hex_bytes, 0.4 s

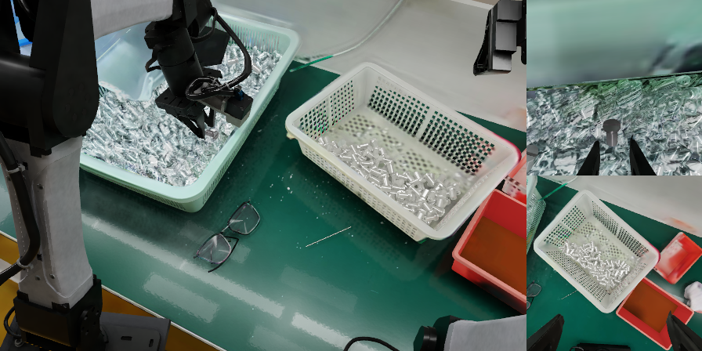R 280 296 349, 3 88 47, 100 1 -9, 92. L -105 540 486, 19 98 -12, -51 -1 -86, 24. Camera 611, 0 82 58, 100 0 0

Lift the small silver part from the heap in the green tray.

8008008008008008000007ED802860800800800BE1
